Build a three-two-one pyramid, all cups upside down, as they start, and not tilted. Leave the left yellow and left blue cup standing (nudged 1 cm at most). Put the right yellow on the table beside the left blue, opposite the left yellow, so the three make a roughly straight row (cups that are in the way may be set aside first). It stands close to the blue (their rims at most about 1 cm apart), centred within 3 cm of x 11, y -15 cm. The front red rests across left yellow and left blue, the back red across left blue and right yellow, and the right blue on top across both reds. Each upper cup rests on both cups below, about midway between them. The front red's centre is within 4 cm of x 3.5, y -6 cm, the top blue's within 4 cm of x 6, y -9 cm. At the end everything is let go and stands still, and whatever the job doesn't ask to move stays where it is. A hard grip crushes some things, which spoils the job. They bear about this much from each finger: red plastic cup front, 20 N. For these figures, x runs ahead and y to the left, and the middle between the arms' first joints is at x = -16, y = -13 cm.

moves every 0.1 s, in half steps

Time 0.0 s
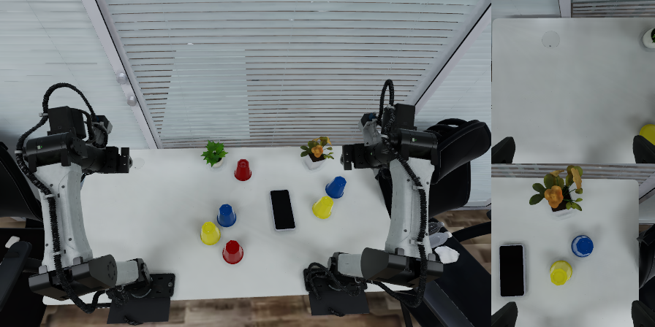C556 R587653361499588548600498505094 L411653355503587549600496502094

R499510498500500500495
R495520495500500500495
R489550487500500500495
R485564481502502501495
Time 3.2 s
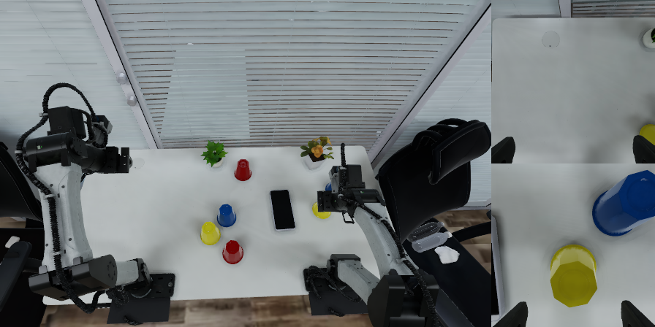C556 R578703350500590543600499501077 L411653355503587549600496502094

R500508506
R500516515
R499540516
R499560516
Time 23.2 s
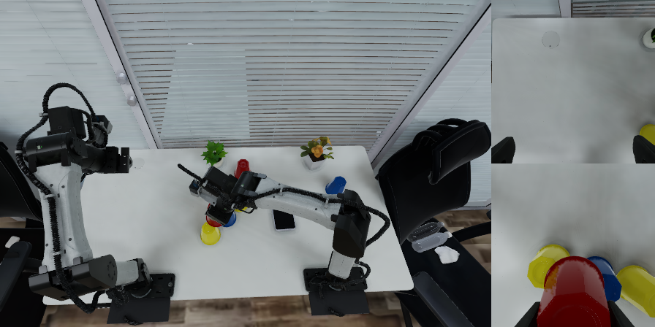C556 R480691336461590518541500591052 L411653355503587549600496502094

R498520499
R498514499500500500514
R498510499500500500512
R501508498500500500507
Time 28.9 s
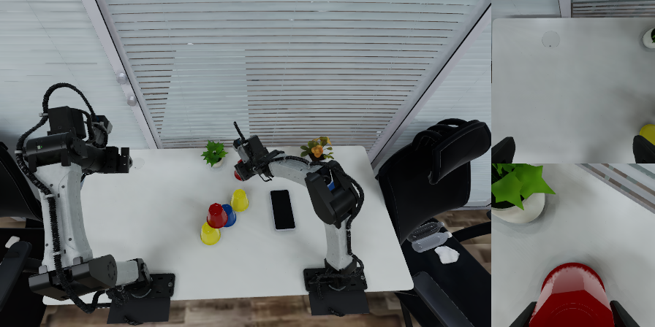C556 R503717393466582546580499560058 L411653355503587549600496502094

R498498499500502500495
R498498499500502500495
hold
hold
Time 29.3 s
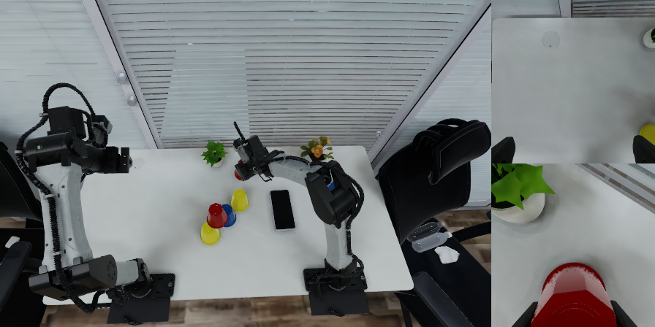C556 R503717393466582546580499560056 L411653355503587549600496502094

R498494499500500500508
R498490499
R501480498
R504470495
R506438485500498500500
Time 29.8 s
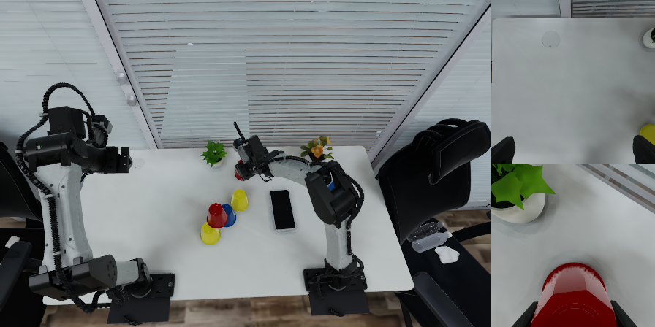C556 R503717393466582546580499560056 L411653355503587549600496502094

R509408476500496500500
R506364456500488500500
R497324445503480503500
R481314420507472506500
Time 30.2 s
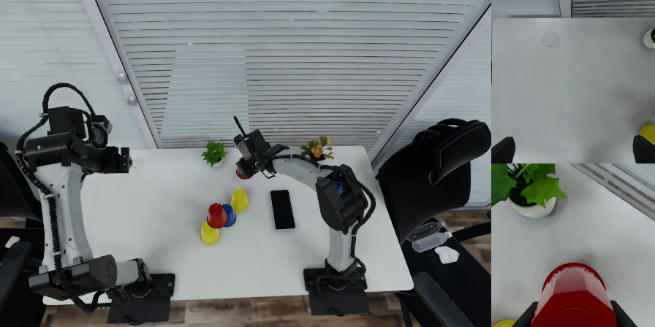C556 R503703388465583544578499563056 L411653355503587549600496502094

R473330392505466505500
R467374362499462502500
R463408348496462499500
R469438356496468499500
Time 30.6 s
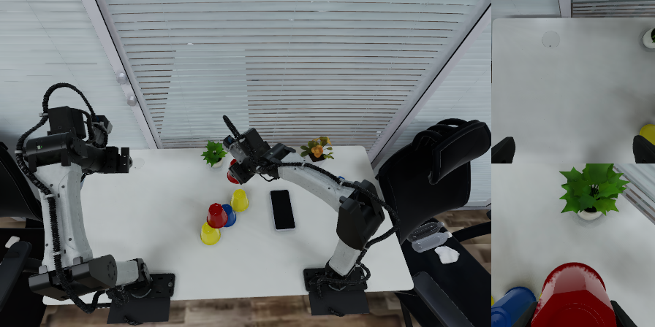C556 R496686370456581539565499576056 L411653355503587549600496502094

R480460365496476499500
R496492397496486499500
R507514423496494499500
R512516458
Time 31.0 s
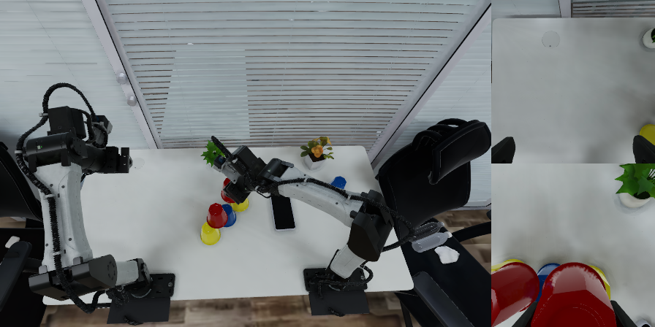C556 R493689353455584530556500583056 L411653355503587549600496502094

R509504482503506505500
R502478499508506509500
R499464504509506511500
R499458504509504511500
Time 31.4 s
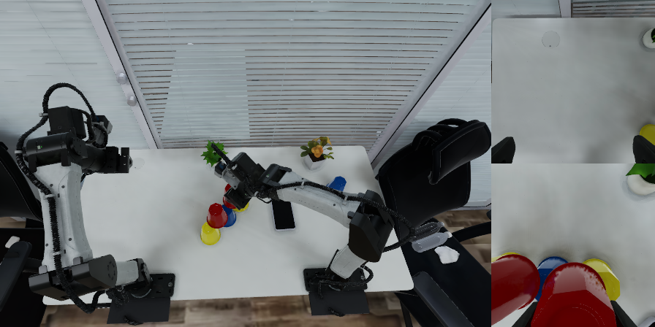C556 R493692352456585529556500583056 L411653355503587549600496502094

R501460502507504510500
R501462502508504509500
R502464501508504509500
R502464501508504509500
R502464501506504508500
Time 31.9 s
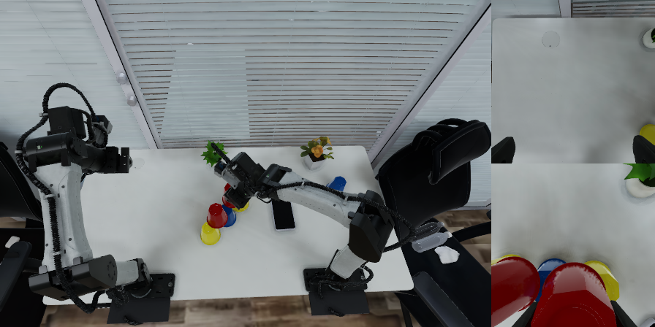C556 R493692352456584530556500583056 L411653355503587549600496502094

R504464501506504508500
R504464501506504508500
R504464499506504508500
R504464499506504508500
R504464501506504508500
R504466499506504508500
R504466499506504508500
R504464499506504508500
R504464499506504508500
R504464501506504508500
R504466499506504508500
R504464501506504508500
R504464501506504508500
R504464501506504508500
R504466499506504508500
R504464499506504508500
R504468501507502506500
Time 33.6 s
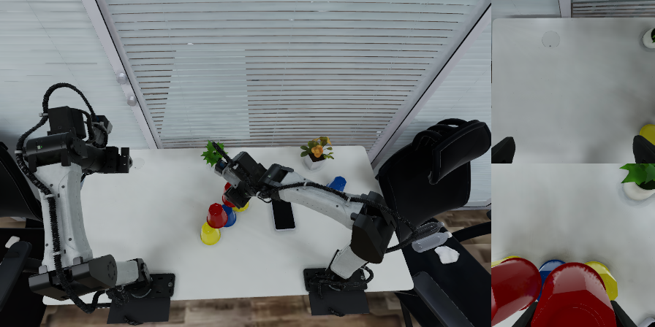C556 R493690352455583531557500582056 L411653355503587549600496502094

R502478501505502505500
R502480501505502504500
R502482501
R502488501
R502494501
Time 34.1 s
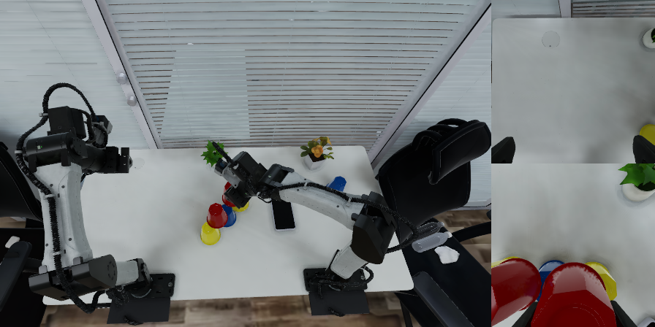C556 R493690352455583532557500582056 L411653355503587549600496502094

R502506499
R500512500
R500514500503502505500
R497510503505502505500
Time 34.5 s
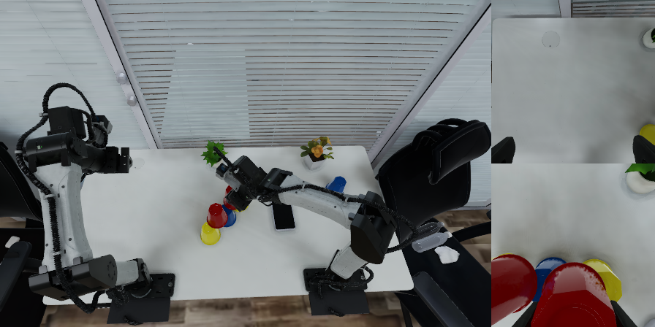C556 R494694351455584531557500582056 L411653355503587549600496502094

R495504505505502505500
R495498505505502505500
R495494505505502505514
R497494503503502505509
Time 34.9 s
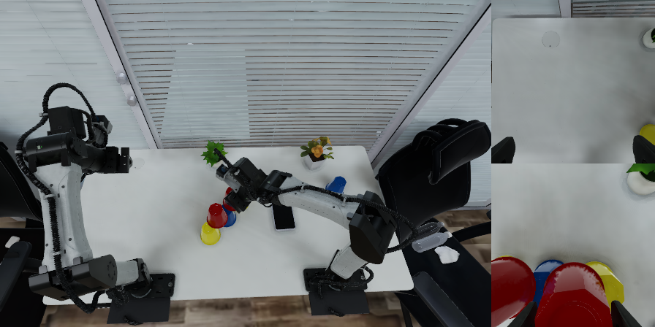C556 R493696352454583532557500582061 L411653355503587549600496502094

R499494502
R500492500
R500492500
R502492501
R502492501
R500480500
R502466501
R502434501501506502500
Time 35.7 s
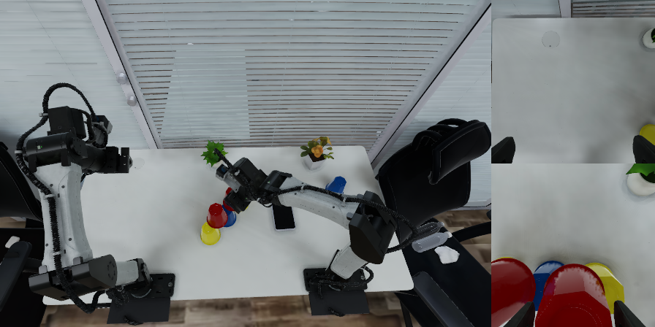C556 R493696352454583532557500582065 L411653355503587549600496502094

R502402501502508501500
R524390505502516501500
R553404505499522498500
R612440509494536492510
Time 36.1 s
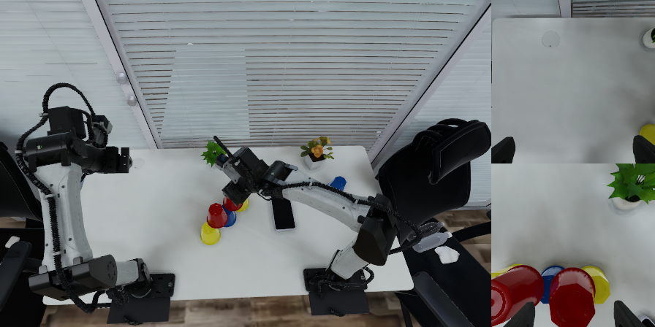C556 R494683353454581536562500579067 L411653355503587549600496502094

R651458516492548491511
R681474529492564491506
R694496527491570489500
R694514520487576488500
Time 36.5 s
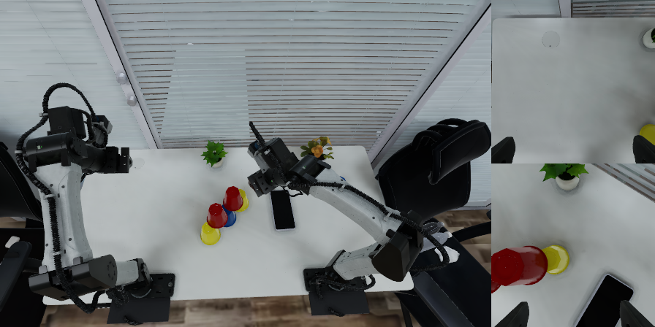C556 R515677358465582545580501561075 L411653355503587549600496502094

R694520520484580489500
R692518520484582491500
R691516517485582494500
R687516514485580494500
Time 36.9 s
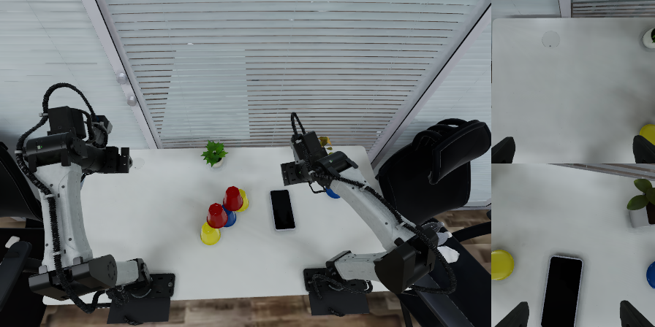C556 R548680366490586550599501517075 L411653355503587549600496502094

R685516509485578496500
R683516509487574496500
R679520508486570498500
R658534508486558498500
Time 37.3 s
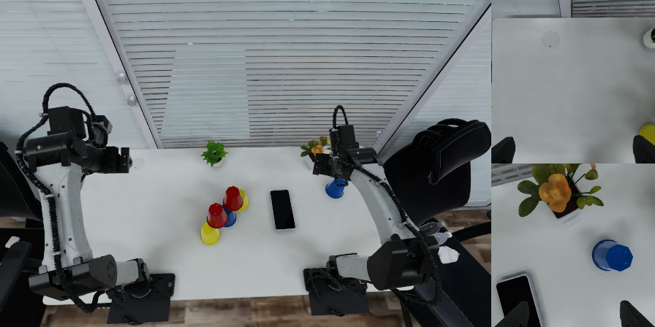C556 R578682371511588546597501476075 L411653355503587549600496502094

R639546509485546500500
R593562508489532501500
R560574509494522500500
R526584505496510501500
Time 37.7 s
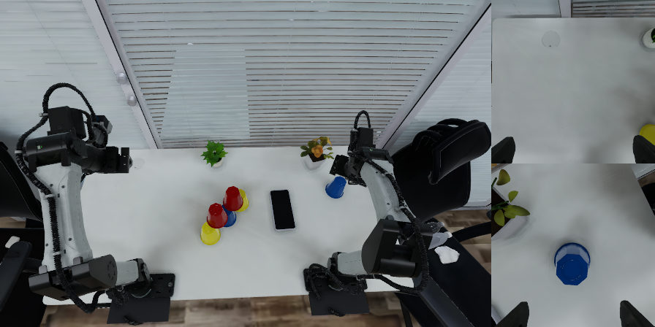C556 R594692371519591537590499457075 L411653355503587549600496502094

R513584506
R508562509
R507542510506504500500
R509518513506504500500
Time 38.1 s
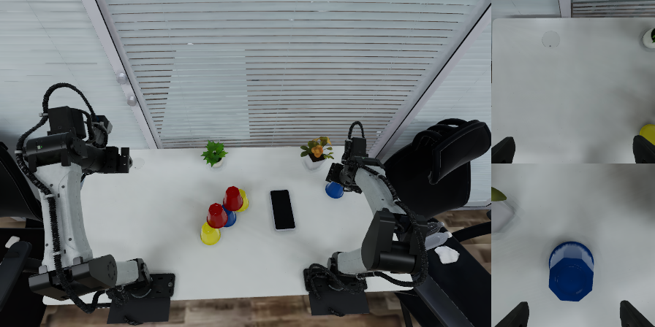C556 R594703371519591537590499457075 L411653355503587549600496502094

R508508509
R507504504
R506506500
R505508495
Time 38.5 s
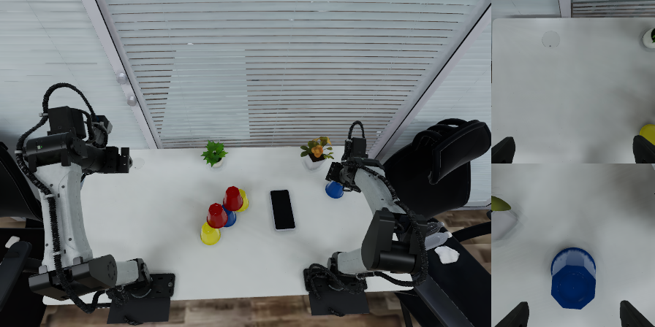C556 R594702373519590539590500457075 L411653355503587549600496502094

R505506495
R506506493
R506506493
R506506493
R504506495
R504506495
R504506495
R504506495
R504506495
R504506495
R502506494
R502504494
R501504496
R501504496
R501504496
R501504496
R501502496
R501502496
R501502496
R501502496
R501510502
R502520509
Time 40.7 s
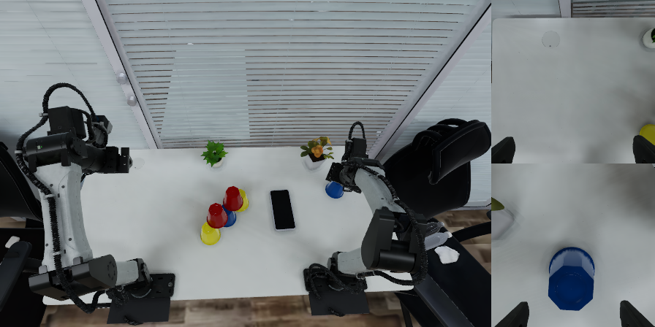C556 R594704373519591538590500456075 L411653355503587549600496502094

R501542513
R502556513
R501556511502500499495
R502546515506500500495
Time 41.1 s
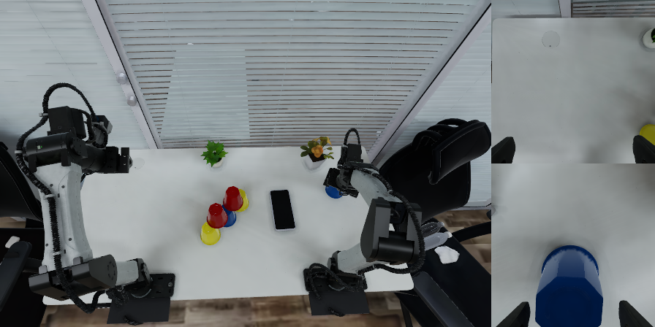C556 R594714372519592534590498456072 L411653355503587549600496502094

R503526520509500498495
R503516520509500498500
R502504515507500498495
R501500511504500499495
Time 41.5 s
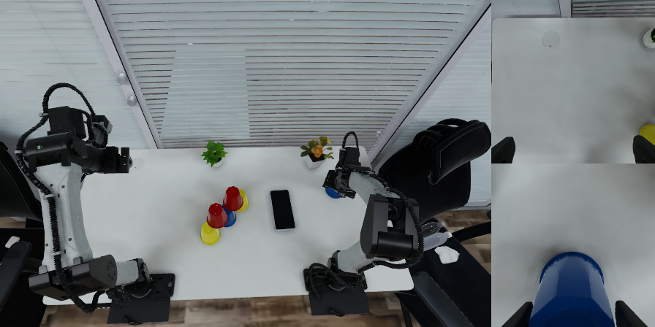C556 R594717373519591536590499456067 L411653355503587549600496502094

R500498508504500499495
R500498506502500499495
R501500504502500499495
R499500502502500499495
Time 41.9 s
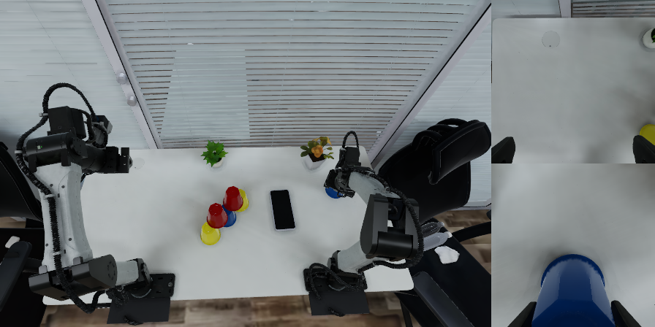C556 R594717374519591537590499456059 L411653355503587549600496502094

R499500502501500498495
R499498502500500500495
R501496504501498498495
R501496504
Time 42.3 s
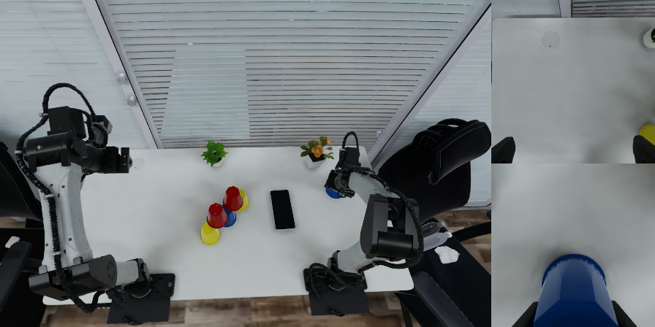C556 R594717374519591537590500456055 L411653355503587549600496502094

R501496504
R501498502
R501494504501498498508
R501488504
R499480496
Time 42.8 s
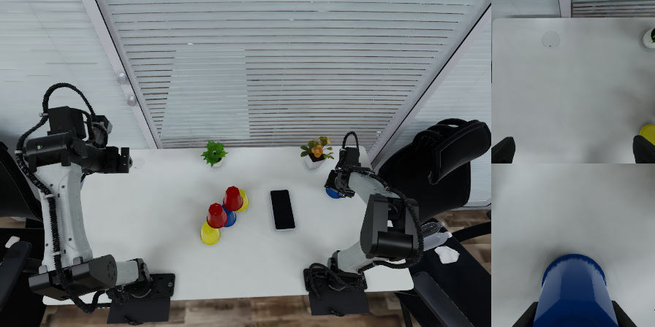C556 R594717374519591537590500456055 L411653355503587549600496502094

R498472487
R492446464
R486420446
R476382437502486499500
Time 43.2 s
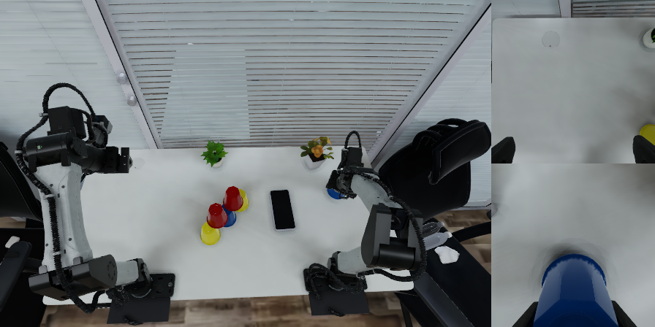C556 R594712371519590538590500456055 L411653355503587549600496502094

R473362436498478499500
R456346450496462499500
R439338460494450500500
R413352454491438502500
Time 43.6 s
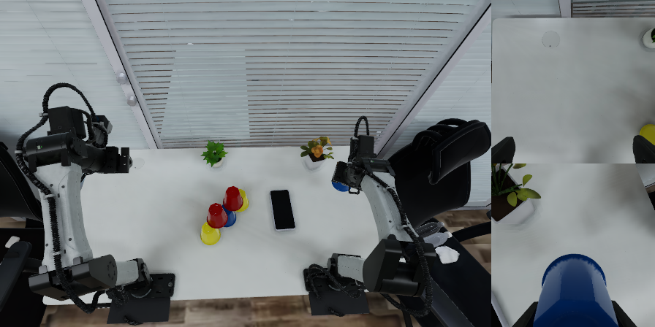C556 R591689366517588544594500465055 L411653355503587549600496502094

R397366445489432501500
R376386433487426501500
R365398428490424499500
R353422425490422499500
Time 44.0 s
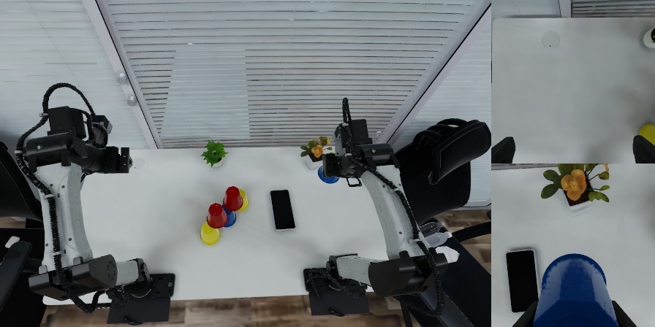C556 R570667362499589546600499503055 L411653355503587549600496502094

R351440426490424499500
R348462436490424499500
R346476448490424497500
R346488458494426498500
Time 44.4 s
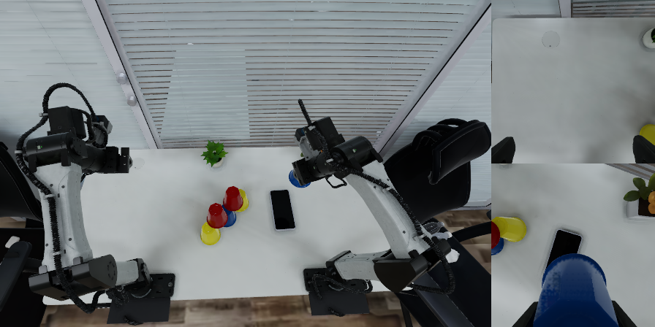C556 R544662354483590540591498542055 L411653355503587549600496502094

R343492465496426501500
R342492471499428502500
R338490478501430504500
R334492477504436507500
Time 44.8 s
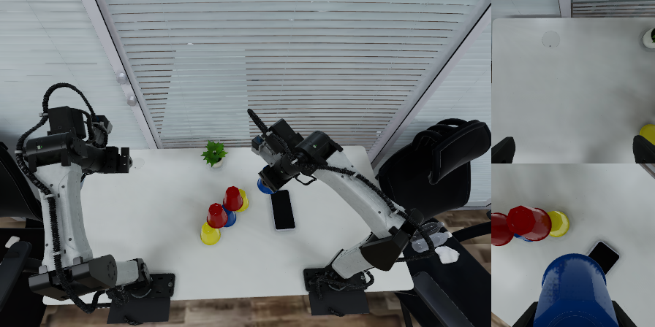C556 R519664350474592528570498571055 L411653355503587549600496502094

R332496477504440509500
R344500472504454509500
R356504471504464509500
R387510472504478509500
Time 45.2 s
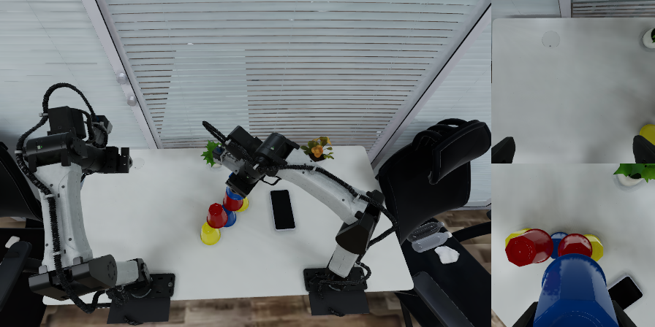C556 R496669347469593521553499585055 L411653355503587549600496502094

R411514477503488511500
R442508485505494512500
R460506493503498511500
R476506495502500507500
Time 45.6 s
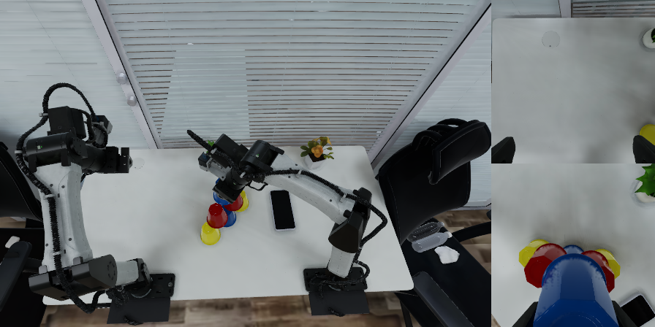C556 R488672345465591520549499587055 L411653355503587549600496502094

R485502494
R487498494
R490498493
R490498493
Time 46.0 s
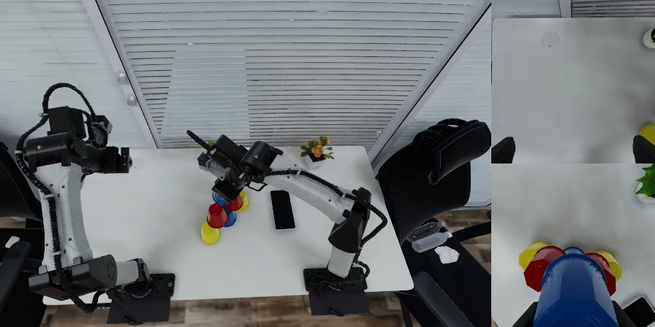C556 R487672345464591521550500586055 L411653355503587549600496502094

R492496491
R492496491
R492496491
R492496491
R492496491
R493496494
R497496497
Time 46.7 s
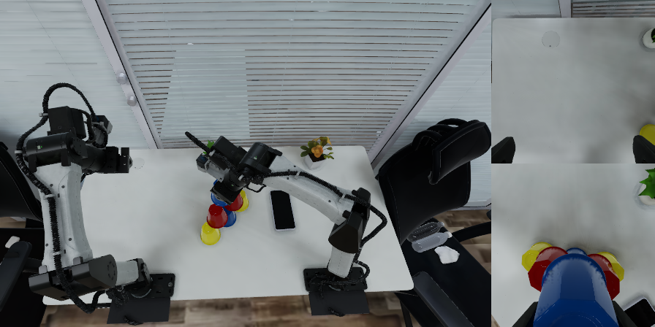C556 R487672344464591521549500587055 L411653355503587549600496502094

R498498499
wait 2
R502502499
R505506497
R507512496
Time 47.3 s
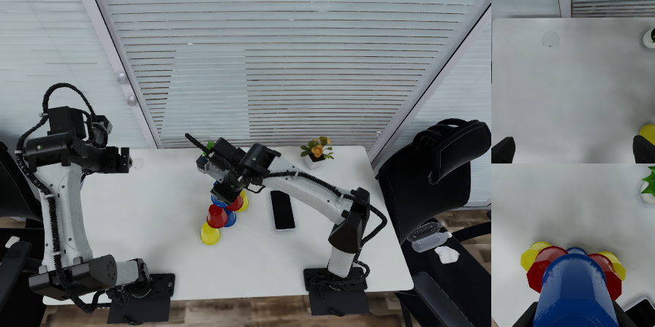C556 R487675344465591520549500587055 L411653355503587549600496502094

R509512496
R507504498
R505494497504500507500
R504486499506500508500
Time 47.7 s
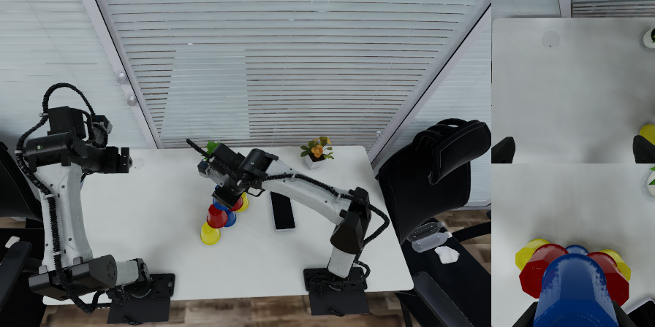C556 R487679343466592520550500587055 L411653355503587549600496502094

R504486499504500507500
R505486497503500505514
R505486497503500503509
R505486497
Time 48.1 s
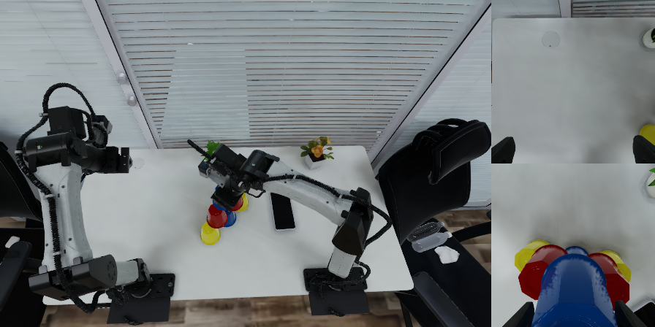C556 R487679343465591520550500587066 L411653355503587549600496502094

R505484497
R504484499
R504482499
R504482499
R507470498
R507458498
R519430491
